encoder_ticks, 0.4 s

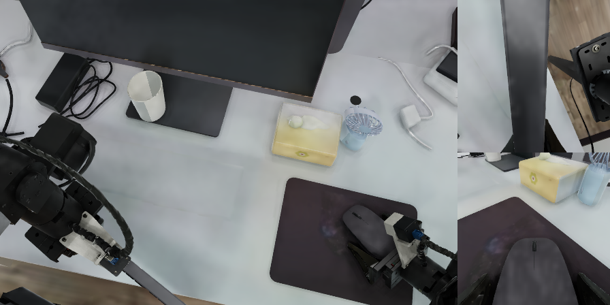R joints -11 106 11 51 -53 -36, 280 -228 16, 58 70 -42, 76 -65 -3, 92. L joints -15 67 58 -82 10 100, 148 242 157, -7 -16 -98, -91 42 -1, 20. Camera 58 4 811, 39 8 -92, 20 -98 0
1923,3255,2178,2624,1445,1644,92,1881,2805,2705,1110,2162,3190,20

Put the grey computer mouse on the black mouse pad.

1898,3197,2178,2563,1422,1623,93,1881,2805,2705,1110,2162,3190,8
